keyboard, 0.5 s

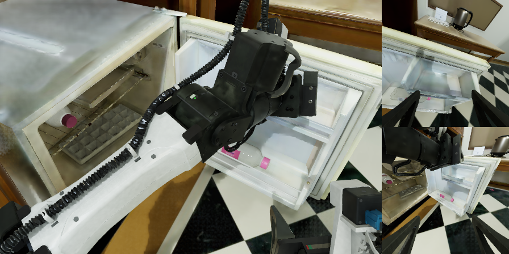R 165 360 210, -8 17 98, 100 0 8, 94. L 170 301 428, 59 30 75, 80 -32 -50, 92. Camera 744, 0 69 73, 100 0 0

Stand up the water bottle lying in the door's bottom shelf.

R> d38 f65 w94 e22 l2 x16 L> a78 f59 s17 i20 e13 j35 x15
